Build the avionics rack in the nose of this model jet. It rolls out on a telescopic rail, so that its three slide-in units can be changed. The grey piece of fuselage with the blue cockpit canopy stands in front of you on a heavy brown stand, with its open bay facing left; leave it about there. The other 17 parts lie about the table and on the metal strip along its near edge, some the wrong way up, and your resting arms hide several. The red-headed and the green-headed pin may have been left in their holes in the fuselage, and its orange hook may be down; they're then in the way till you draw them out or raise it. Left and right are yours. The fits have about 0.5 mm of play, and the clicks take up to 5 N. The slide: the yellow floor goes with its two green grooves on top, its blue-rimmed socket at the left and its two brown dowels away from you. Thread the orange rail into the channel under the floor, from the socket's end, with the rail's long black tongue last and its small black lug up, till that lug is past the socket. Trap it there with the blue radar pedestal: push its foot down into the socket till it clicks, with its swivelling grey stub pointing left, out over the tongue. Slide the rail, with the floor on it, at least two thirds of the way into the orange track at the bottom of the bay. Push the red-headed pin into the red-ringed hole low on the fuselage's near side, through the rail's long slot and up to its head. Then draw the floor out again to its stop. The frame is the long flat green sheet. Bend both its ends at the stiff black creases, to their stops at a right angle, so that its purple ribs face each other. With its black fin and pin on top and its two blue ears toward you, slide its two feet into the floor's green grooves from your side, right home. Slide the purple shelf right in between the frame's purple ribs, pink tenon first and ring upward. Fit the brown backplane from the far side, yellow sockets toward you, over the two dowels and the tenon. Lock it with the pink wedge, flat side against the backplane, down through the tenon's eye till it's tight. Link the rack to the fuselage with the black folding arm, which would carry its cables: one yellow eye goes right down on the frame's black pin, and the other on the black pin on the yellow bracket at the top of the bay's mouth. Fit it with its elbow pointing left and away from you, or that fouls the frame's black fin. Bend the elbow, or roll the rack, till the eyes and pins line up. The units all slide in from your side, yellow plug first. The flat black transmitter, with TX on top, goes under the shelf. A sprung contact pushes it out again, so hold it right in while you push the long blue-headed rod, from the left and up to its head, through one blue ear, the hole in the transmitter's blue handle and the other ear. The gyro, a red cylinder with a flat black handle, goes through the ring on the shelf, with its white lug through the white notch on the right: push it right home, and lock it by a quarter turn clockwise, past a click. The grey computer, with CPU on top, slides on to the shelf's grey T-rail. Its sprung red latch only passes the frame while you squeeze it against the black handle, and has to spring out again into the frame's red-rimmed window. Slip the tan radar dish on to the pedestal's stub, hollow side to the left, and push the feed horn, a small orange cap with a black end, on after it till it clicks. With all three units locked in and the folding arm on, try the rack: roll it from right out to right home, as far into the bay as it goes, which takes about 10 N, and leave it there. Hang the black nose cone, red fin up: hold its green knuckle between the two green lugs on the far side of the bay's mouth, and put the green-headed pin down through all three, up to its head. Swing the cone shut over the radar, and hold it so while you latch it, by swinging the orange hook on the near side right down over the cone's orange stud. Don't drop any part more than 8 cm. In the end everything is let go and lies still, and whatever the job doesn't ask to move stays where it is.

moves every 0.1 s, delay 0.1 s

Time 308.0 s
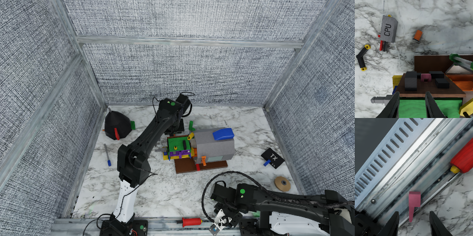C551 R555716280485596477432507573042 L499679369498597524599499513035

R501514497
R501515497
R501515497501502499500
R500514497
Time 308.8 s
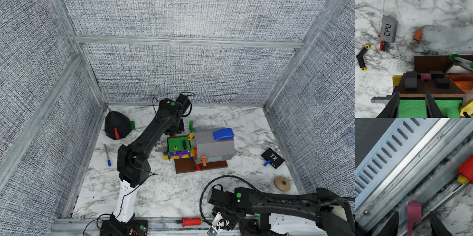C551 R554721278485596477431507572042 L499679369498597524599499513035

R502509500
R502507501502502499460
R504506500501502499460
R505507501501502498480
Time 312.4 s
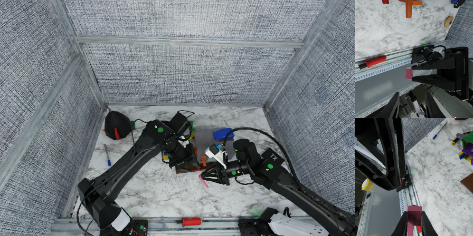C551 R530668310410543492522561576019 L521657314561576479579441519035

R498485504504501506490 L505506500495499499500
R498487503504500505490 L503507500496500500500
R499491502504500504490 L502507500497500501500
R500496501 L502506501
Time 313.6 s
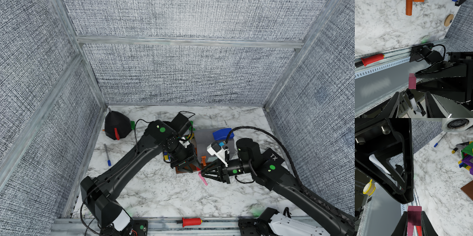C551 R529664311407537495520560578019 L522658314562575476578442522035

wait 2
L501502500
L503503499501501500500
L504505499501502500500
L506505499502502499500
L507505499503503499500
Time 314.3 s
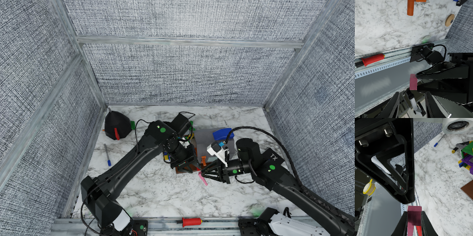C551 R529664311407537495520560578019 L522659314562575476578442522035

L507505499503503499500
L508504498503503499500
L508505499503503499500
L508506499503503499500
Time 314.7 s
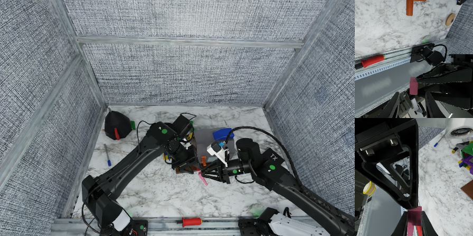C551 R529664311407537495520560578019 L523660314562575476578442521035

L508506499503502499500
L508506499503502499500
L508505499503501500500
L508505499
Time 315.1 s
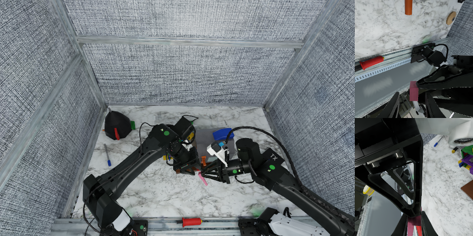C551 R529664311407537494520560577019 L525662313562574475579441519035

L507505499
L506504499
R500497501 L505502499
R500496501 L505501499502501499465
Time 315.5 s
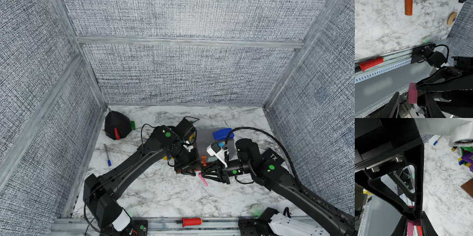C551 R529665311408538494521561577019 L526664313562575475579441519035

R499496501 L505500499502501499465
R499495500 L503501499502501500485
R499495501 L504500499502501500490
R499495501 L503500499502501500490
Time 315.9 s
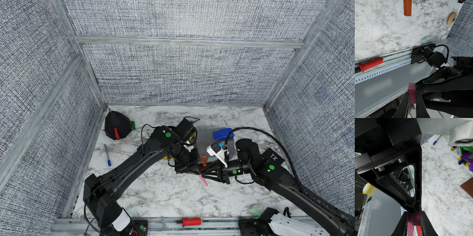C551 R530665311408539494521561576019 L526664313562575475579441519011

R499495501 L503500499502501500490
R499495500 L503500499
R499495501 L503500499
R499495501 L503499499
R499495501 L503499500
R499495501 L503499500
R499495501 L503499500
R499495501 L503499500
R498495500 L503499500
R499498500501499500490 L503499500
R500501500500500499490 L503499499
L503499500
L503499500
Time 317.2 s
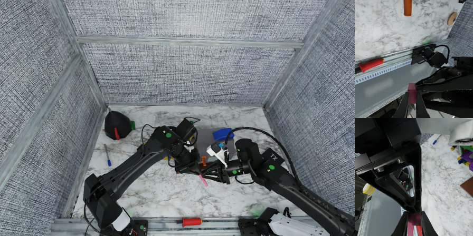C551 R530665311408539494521561576019 L526664313561575476579441518011

R501501501500500499518 L503499500
R501501501500500499518 L503499500
R500501500500500499515 L503499500
R502509497497500497500
R503512497495500496500 L498500501
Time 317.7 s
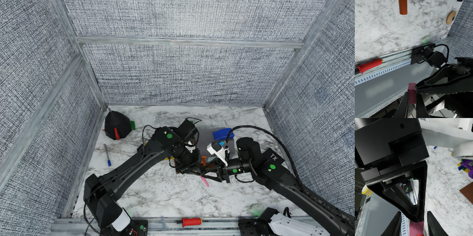C551 R529662312407537495519558579035 L527664313562575476579440516011

R504512497495501496500 L498500501
R510509497495500497500 L498500501
R516504497496500497500
R519500498497500498500
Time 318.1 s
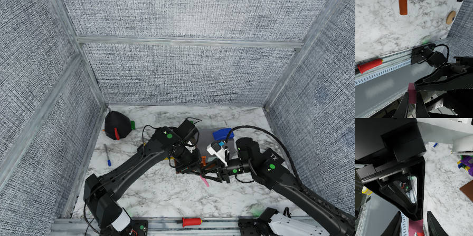C551 R530664312408538495520559578035 L527664313562575476579440516011

R514497495
R512493494
R510493493
R511493495
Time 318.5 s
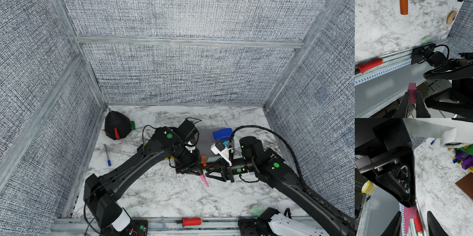C551 R534664312408540495522560577035 L527664312561575476579441517011

R511493494
R511493494
R511493494
R508494493
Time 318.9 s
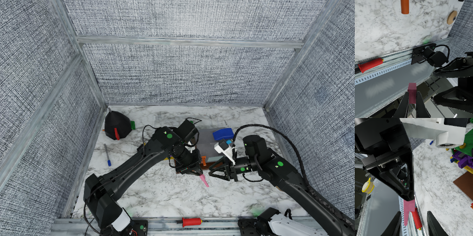C551 R537663313408540496523560577035 L527664312561575476579441517011

R505495493
R503496493
R503496494
R502496495
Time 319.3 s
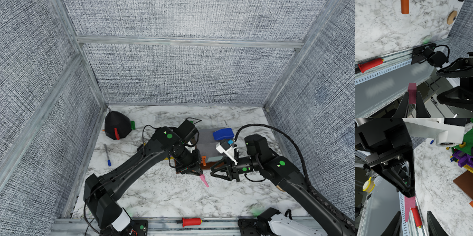C551 R538662312409540495522560577035 L527664312561575476579441517011

R502496495
R502496496
R501497498
hold
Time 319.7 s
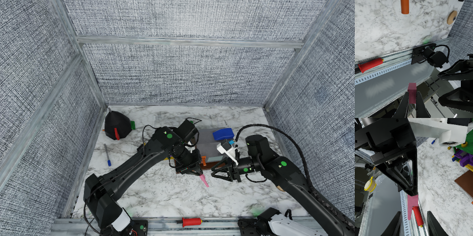C551 R539661311408539494521560577035 L527664312561575476579441517011

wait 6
R498502500
R496503499500501499500
R495505498
R494506499
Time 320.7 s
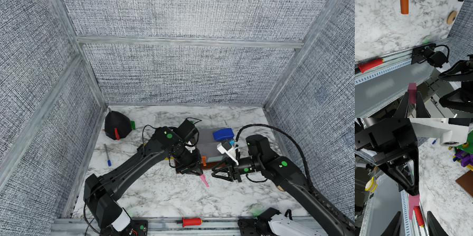C551 R539661311408539494520561577035 L527664312561575476579441517011

R494508500501503498500
R494511500500504498500
R494513501500504497500
R494513502500504497500
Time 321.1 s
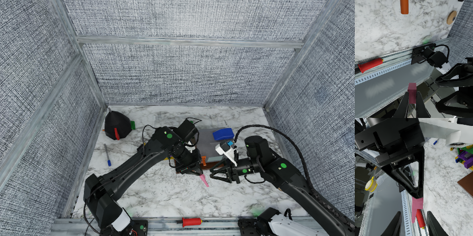C551 R537661310408539494520560577035 L527664312561575476579441517011

R494512503500504497500
R494512502500505497500
R494512502500505498500
R494512502500504498500
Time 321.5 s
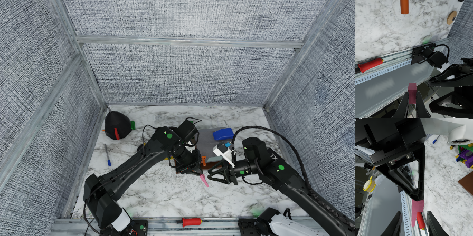C551 R535662309409540494522560577035 L527664312561575476579441517011

R494511504501504498500
R493510504501504499500
R493511504500504499500
R493511504500504499500
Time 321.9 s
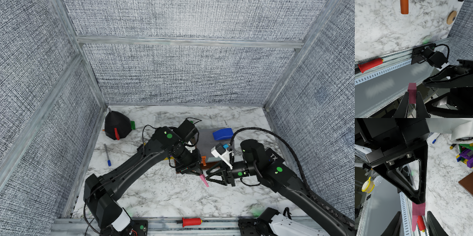C551 R533664308409541495522559578035 L527664312561575476579441517011

R493510505500503499500
R492510505500503499500
R492511505500503498500
R492512504500503498500
